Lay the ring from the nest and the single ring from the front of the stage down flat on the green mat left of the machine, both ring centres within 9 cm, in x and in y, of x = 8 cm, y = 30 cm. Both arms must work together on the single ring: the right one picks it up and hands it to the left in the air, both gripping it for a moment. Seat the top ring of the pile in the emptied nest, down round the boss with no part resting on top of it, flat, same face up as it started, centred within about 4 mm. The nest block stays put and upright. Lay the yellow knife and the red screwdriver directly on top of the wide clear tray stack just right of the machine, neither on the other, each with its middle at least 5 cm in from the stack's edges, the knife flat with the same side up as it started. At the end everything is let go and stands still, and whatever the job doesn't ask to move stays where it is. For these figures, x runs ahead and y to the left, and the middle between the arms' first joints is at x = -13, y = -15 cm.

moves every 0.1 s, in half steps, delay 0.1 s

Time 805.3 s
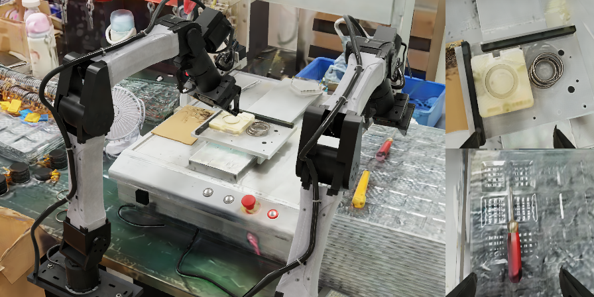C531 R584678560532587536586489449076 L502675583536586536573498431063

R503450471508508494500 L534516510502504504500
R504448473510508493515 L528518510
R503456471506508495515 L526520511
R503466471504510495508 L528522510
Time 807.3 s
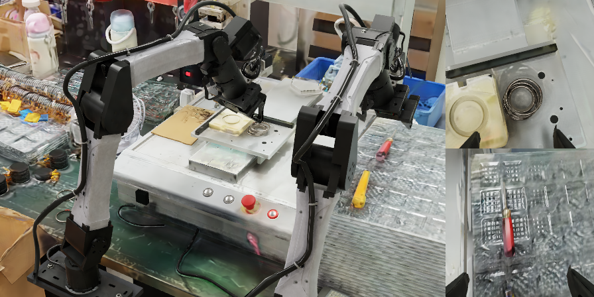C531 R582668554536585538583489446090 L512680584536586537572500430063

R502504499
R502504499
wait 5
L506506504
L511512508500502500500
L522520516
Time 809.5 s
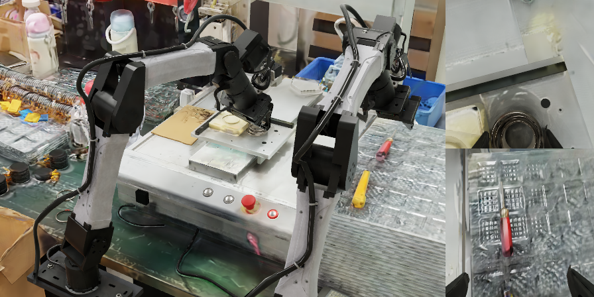C531 R583669553537585538583489445090 L519688589537585538571501430047

L491508487495502503486
L495496491495502503490
L501484497
L497462495
L496444493
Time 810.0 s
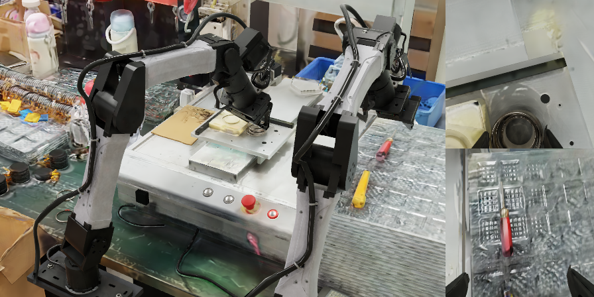C531 R583669553537585538583489445090 L518687589535586537571501430046

L479438490
L468440494
L446458501
L437462505503502496490
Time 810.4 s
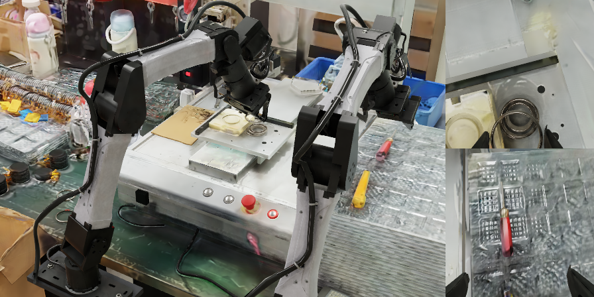C531 R583669553537585538583489445090 L515681587533587535572501430046

L431464506504504494490
L440476497503506496490
L453486495501506497490
L465492493499506498490
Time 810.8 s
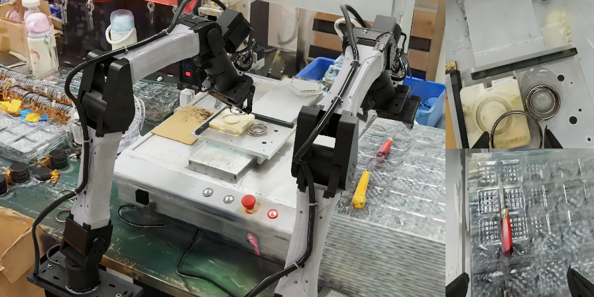C531 R583669553537585538583489445090 L507678590534586537572502431046

L472494498498506496490
L478496500500506496490
L478498500500506496490
L477498498
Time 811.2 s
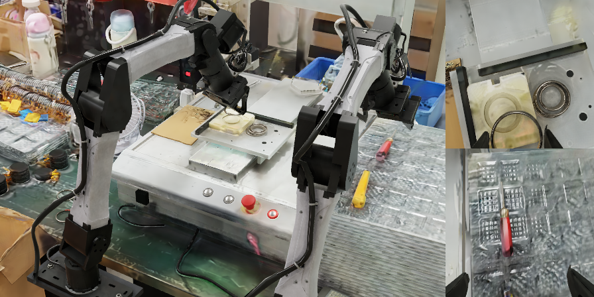C531 R583669553537585538583489445090 L505679591534587537572501431046

L478496500
L479492499
L482490496
L485488492
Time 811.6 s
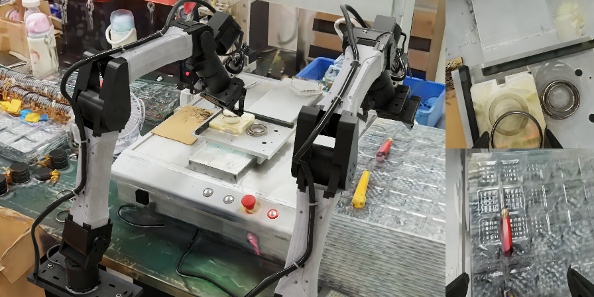C531 R583669553537585538583489445090 L503681592534587536572501430046

L486486491
L486486491
L488486495
L494492496
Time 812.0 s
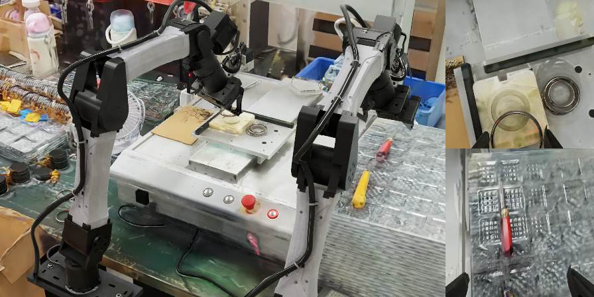C531 R583669553537585538583489445090 L502680592535586536571501430046

hold
L499506498
L500504500
hold
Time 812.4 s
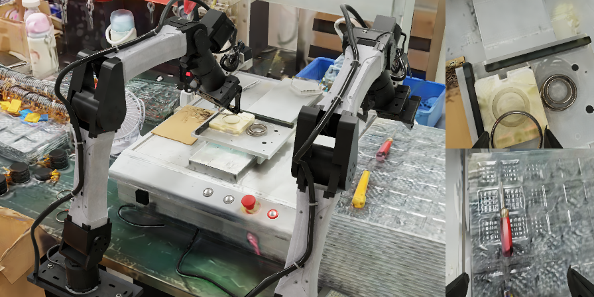C531 R583669553537585538583489445090 L501679591537586536570500429046

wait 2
L503510510
L508518516
L512526523
L514536527
L514546527
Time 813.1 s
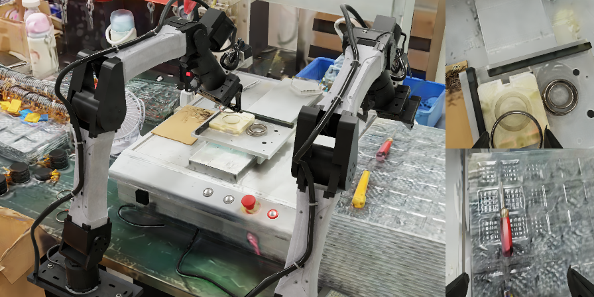C531 R583669553537585538583489445090 L502679594538585538570500429046

L515548524496500505490
L510542515
L507540510
L505540504
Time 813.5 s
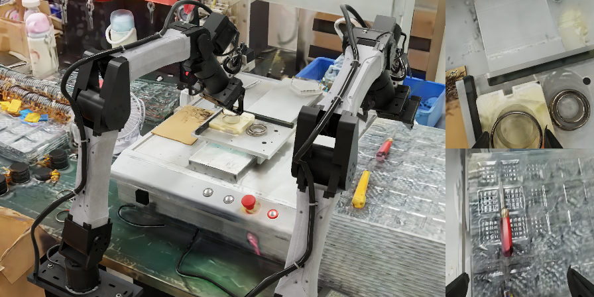C531 R583669553537585538583489445090 L503683596538585538571500429046

L505540504
L504536503496500505490
L504532503
L505526504
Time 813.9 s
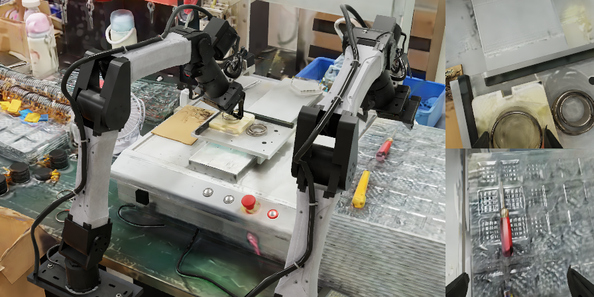C531 R583669553537585538583489445090 L504685596537585537571500429046

L504524503
L505520504497500504514
L505520504497500504514
L502516504497500504510
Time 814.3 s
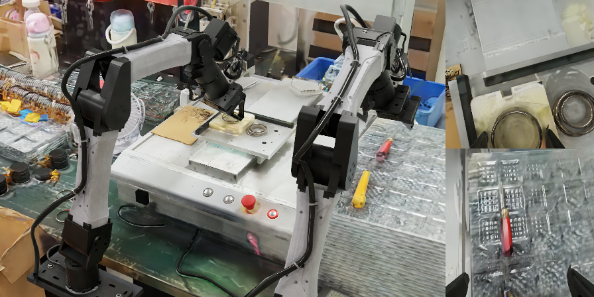C531 R583669553537585538583489445090 L504686596537585537571500429059

L502508504
L496482497
L495458494
L479426481
